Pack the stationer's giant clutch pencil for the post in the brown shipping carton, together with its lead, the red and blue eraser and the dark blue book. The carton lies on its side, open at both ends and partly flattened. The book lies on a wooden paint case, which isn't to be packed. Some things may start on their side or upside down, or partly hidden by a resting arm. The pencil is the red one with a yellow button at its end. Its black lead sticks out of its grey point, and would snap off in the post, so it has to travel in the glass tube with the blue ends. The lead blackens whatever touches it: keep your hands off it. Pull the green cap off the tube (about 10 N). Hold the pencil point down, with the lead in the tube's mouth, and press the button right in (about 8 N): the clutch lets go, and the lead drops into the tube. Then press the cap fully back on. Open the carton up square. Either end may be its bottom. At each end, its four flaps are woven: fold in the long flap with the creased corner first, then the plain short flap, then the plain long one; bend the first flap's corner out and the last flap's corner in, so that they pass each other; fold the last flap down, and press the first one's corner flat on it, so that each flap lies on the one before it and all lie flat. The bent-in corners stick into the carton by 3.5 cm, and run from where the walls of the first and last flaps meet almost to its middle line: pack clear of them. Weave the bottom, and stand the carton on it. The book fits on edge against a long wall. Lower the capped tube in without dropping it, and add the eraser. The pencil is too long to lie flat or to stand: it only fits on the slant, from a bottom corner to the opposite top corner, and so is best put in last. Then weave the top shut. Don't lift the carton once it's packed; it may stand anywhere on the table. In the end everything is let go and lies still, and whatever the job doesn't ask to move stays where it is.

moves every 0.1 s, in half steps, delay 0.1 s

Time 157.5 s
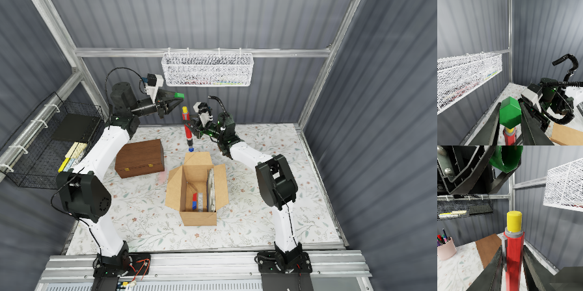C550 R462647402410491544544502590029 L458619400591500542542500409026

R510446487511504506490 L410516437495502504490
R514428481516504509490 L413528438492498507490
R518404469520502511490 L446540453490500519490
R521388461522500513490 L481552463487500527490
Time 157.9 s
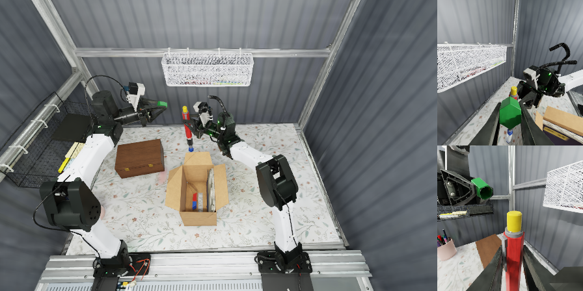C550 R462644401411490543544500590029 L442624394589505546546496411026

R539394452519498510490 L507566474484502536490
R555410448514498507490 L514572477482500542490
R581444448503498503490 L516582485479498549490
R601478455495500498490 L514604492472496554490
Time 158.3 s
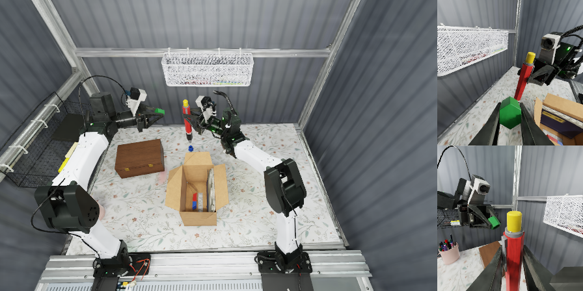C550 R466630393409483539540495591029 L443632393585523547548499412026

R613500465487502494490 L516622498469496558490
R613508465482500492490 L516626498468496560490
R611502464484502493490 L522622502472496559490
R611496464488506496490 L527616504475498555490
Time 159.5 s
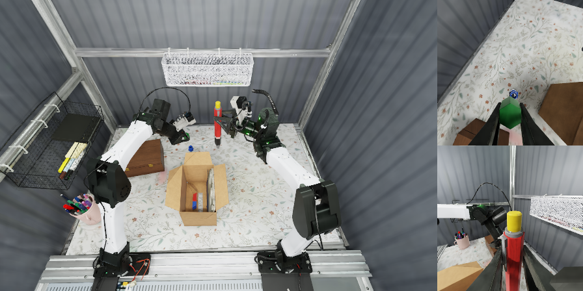C550 R494627386410490543543499590029 L463678402551579534548507413026

R506508500 L505550496487500510490
R506508500 L500544494485500506490
R506508500 L499528492489500504490
R506508500 L501518491490500502490
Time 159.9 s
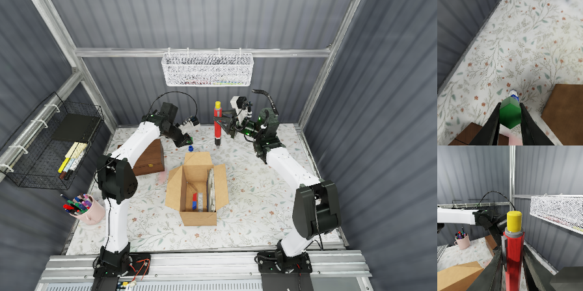C550 R494627386410490543543500590029 L464684402547582531548505413026

R506508500 L500506489494500500490
R506508500 L501500491
R506508500 L501500491
R506502500 L501500491
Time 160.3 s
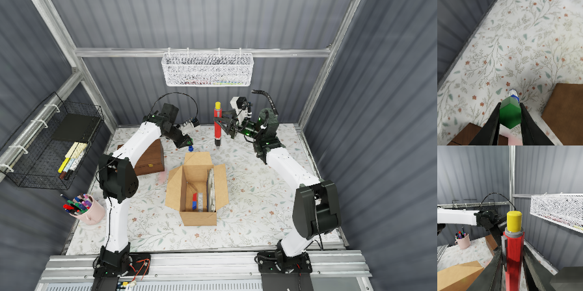C550 R494629386410491543543501590029 L464686402547583530549504413026

R504494500 L501500491
R504488500 L501500491
R504488499 L501500491
R504488499 L501500491
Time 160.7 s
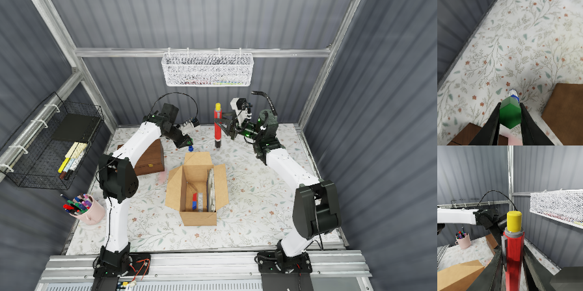C550 R495630386411492544544503590029 L464686402547583530549504413026

R504488499 L501500491
R504488499 L501500491
R504488499 L501500491
R504488499 L501498493
R504490499 L502498495
R502492499 L502498495
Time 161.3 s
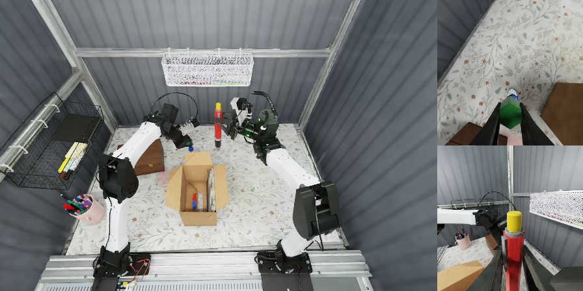C550 R495629386411491544544502590029 L464686402546584529549503413026

L502498495
L502498495
L502496495
L502496495
L502496495
L503496497
L503496497
L503496497
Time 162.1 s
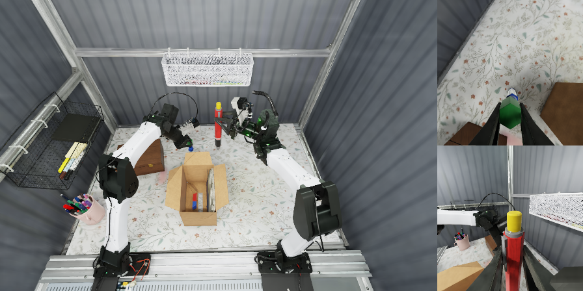C550 R495628386411490545545502589029 L463686402546584529549503413026

L504496499
L504496499
L502496495497502499490
L503496490
L501496491
L501498493
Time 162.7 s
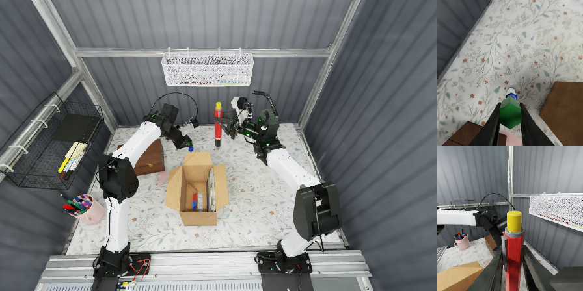C550 R495628386411490545545502589029 L463686401546584528549502413026

L501498493
L501498493
L501504493496502500490
L501510493
L502516495494502500490
L503522497494502500490
L503526497492502501490
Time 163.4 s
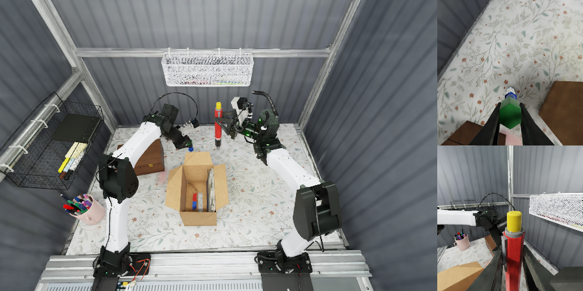C550 R495628386411490545545502589029 L463687401546585527549501413026

L504528499492502501490
L504522499494502500490
L504518499
L504516499496502500490
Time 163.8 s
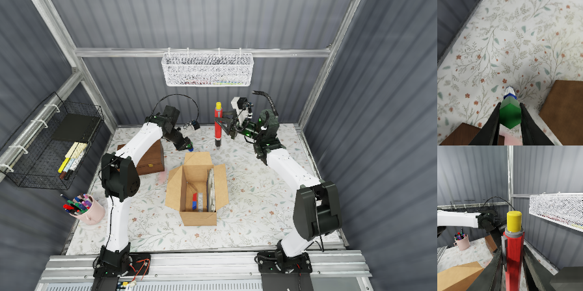C550 R495628386411490545545502589029 L463690401545586524549499413026

L504516499
L504516499
L504512499
L504510499
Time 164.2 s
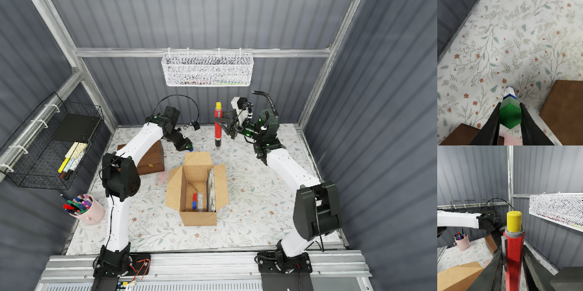C550 R495628386411490545545502589029 L463691401545586524549499413026

L504508499
L504508499
L504508499
L504508499
L504508499
L504508499
L504508499
L504508499
L504508499
L504508499
L504504499
L502504499
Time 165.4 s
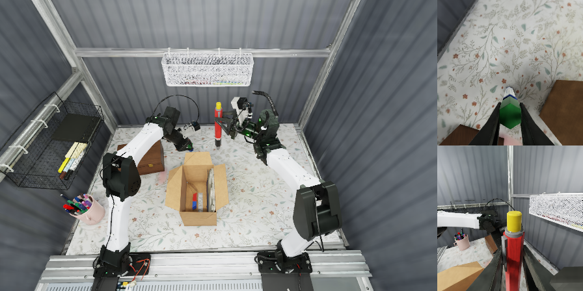C550 R495628386411490545545502589029 L463692401545586523549498413026

L501504497
L501504497
L501504497
hold
L501504497
L501504497
L501504497
L501504497
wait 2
L497516497496500506490
L493530494494498511490
L487548488489498515490
L482564481483498517490
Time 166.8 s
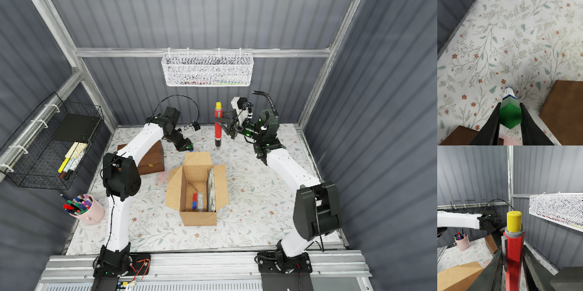C550 R495628386411490545545502589029 L464693401545587522548497413026

L475578471478498522490
L472592462473498524490
L468604459469498525490
L468614453465498527490
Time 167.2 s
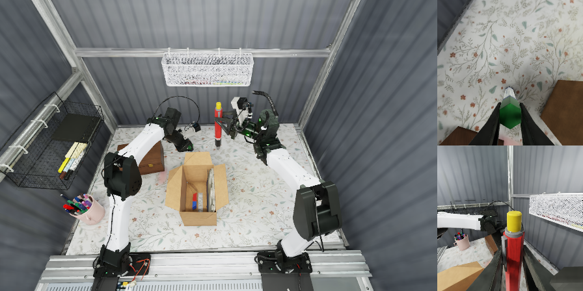C550 R495628386411490545545502589029 L464694401544587522549498413026

L468614453465498527490
L468614453465498527490
L471612455467498524490
L475610458468498523490
L484578472478498515490
L492548486487500510490
L493528477488500509490
L491510471487500510490
L495474476490500506490
L498438484493502505490
L490402487501502497490
L483374490512500491490
L464364476512498487490
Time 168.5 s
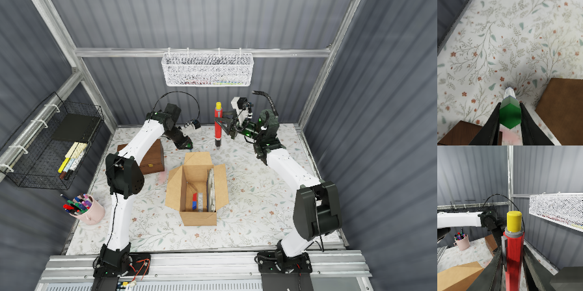C550 R495628386411490545545502589029 L464688400544588519548495412026

L452350466513498484490
L455360475517496484490
L457344472523496482490
L461342462522498480490
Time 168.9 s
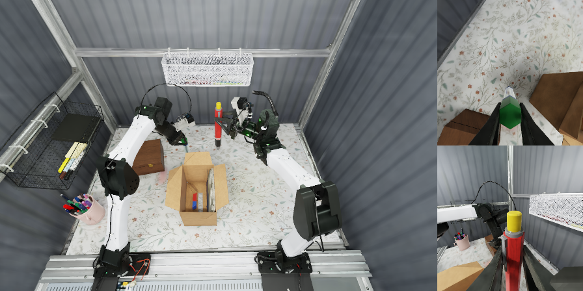C550 R495628386411490545545502589029 L457675397548585521551493414026

L462338448522500478490
L474366457519502484490
L473360448521500483490
L479358437521502483490
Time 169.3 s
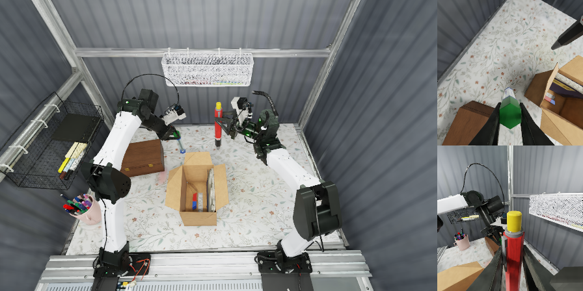C550 R495628386411490545545502589029 L452660392553581525551493414026

L479350422522502480490
L483370436522502485490
L489370425524506484490
L496376415522510485490
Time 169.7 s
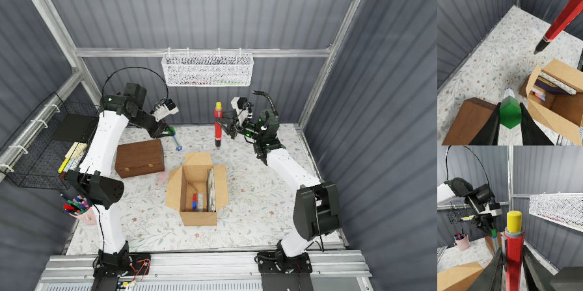C550 R495628386411490545545502589029 L450646384558576529550494414026

L504392403520514485490
L508398396521516487490
L512412400522518489490
L519432402518520491490
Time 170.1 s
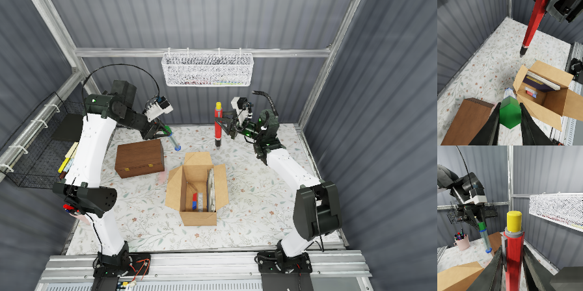C550 R495628386411490545545502589029 L450637373563572529547496412026

L531452401515526494490
L534464407511526496490
L534470409513526495490
L534474407514528497490
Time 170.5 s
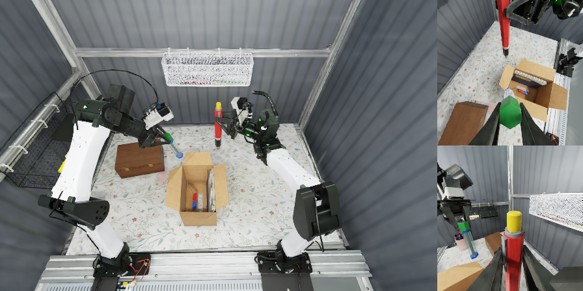C550 R495628386411490545545502589029 L455633359567571522535496407026

L533476409514526497490
L537478414517530495490
L537488414516530498490
L535490426516528498490
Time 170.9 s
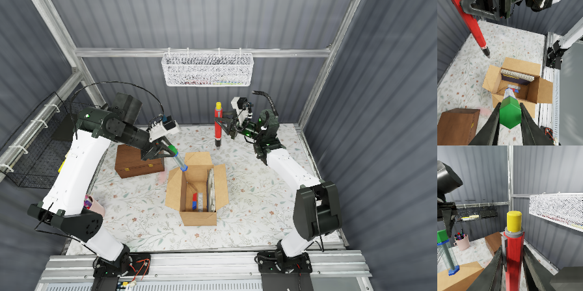C550 R495628386411490545545502589029 L461636345568572512521496402026

L537498431517530500490
L536508438520532501490
L530510447519528503490
L529522458519528505490
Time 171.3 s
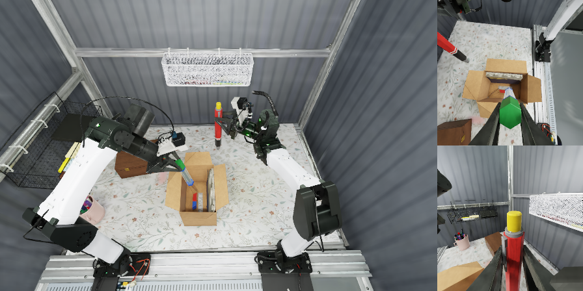C550 R495628386411490545545502589029 L467640336567574501506495400026

L530530467520530507490
L524530473520526507490
L524536480521528509490
L527544487521530509490
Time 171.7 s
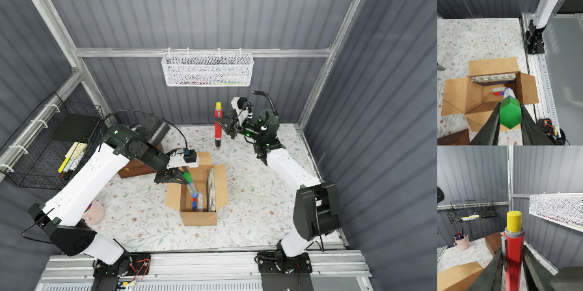C550 R495628386411490545545502589029 L472648329562578492491496400026

L523542493518526508490
L525554497516528509490
L522562502515528511490
L518548501516524507490
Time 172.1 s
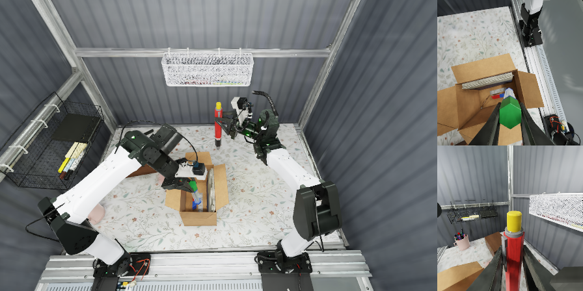C550 R495628386411490545545502589029 L477659326554582485475498403026

L517552504516526507490
L516558507515526505490
L512542508514520503490
L514548509512518504490
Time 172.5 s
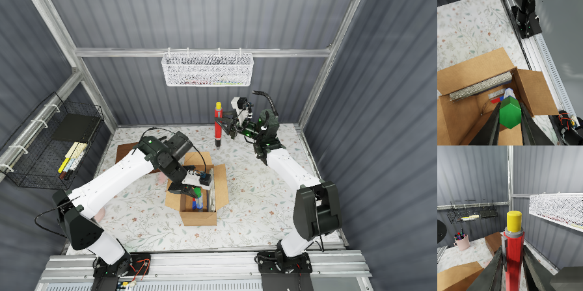C550 R495628386411490545545502589029 L479670326548585480464498407026

L514548509513516501490
L511536506511512500490
L507538506510508498490
L506532509509506496490
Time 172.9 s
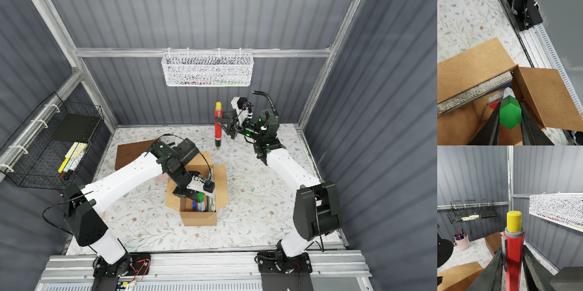C550 R495628386411490545545502589029 L481678326545587478459498409026

L505532507509504496490
L502524506507504497490
L500518504508502499490
L498514501506502500490
